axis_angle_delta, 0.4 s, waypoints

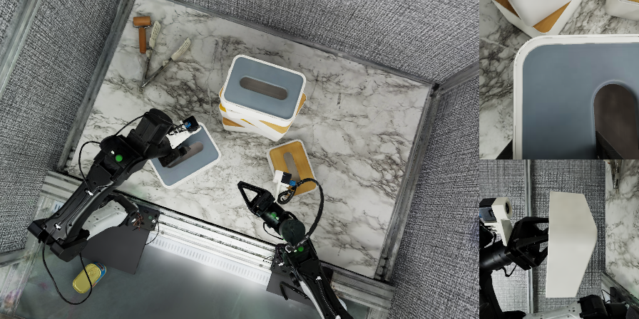R 195 -30 234, 41 91 -3, -3 -2 -100, 93. L 261 169 240, 36 -32 -87, -66 -75 1, 50. Camera 167 -29 1199, 10 3 -99, 31 -95 0

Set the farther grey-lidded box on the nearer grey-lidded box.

right position: -0.9 0.8 0.5; rotation: 0.40 -0.61 0.68 1.4; gripper: 9.4
left position: -3.0 -2.9 2.0; rotation: -0.52 -0.70 -0.49 5.3; gripper: 3.2
